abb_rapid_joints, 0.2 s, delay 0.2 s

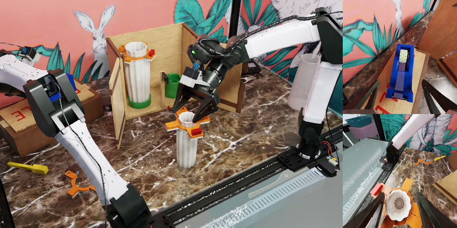R joints 46 89 64 -29 -52 -47, 167 49 190, -29 82 -49, 94 34 0, 67. L joints 20 136 132 -62 50 60, 541 360 170, 50 -64 -58, -78 -62 1, 92. Camera -474 480 797, 67 -40 -62, -51 -86 0
T_ROB_R: MoveAbsJ [45.7,89.0,63.8,-28.5,-52.0,-47.3], vmax, fine, tool0;
T_ROB_R: g_MoveTo 67.0;
T_ROB_L: MoveAbsJ [20.1,135.7,131.8,-62.3,50.0,60.4], vmax, fine, tool0;
T_ROB_L: g_MoveTo 91.7;

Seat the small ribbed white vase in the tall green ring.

T_ROB_R: MoveAbsJ [45.7,89.5,64.3,-29.9,-51.5,-48.0], vmax, fine, tool0;
T_ROB_R: g_MoveTo 67.6;
T_ROB_L: g_MoveTo 92.2;
